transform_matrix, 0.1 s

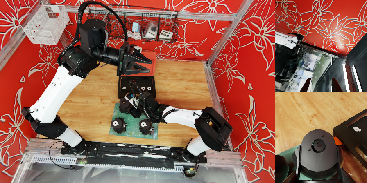R 238 38 111, 38 69 -62, 87 -48 -1, 59. L 174 -28 540, -23 -97 -7, 30 -14 94, 29. Camera -153 -9 897, 54 1 -84, 6 -100 2
right matrix: 0.303 0.875 0.378 0.238 0.537 -0.485 0.690 0.038 0.787 -0.006 -0.617 0.111; gripper: 0.059
left matrix: 0.926 0.301 -0.226 0.174 -0.191 -0.141 -0.971 -0.028 -0.325 0.943 -0.073 0.540; gripper: 0.029

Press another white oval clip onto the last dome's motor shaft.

right matrix: 0.301 0.871 0.389 0.239 0.509 -0.491 0.707 0.043 0.807 -0.015 -0.591 0.113; gripper: 0.047
left matrix: 0.927 0.301 -0.226 0.174 -0.191 -0.140 -0.971 -0.028 -0.324 0.943 -0.073 0.540
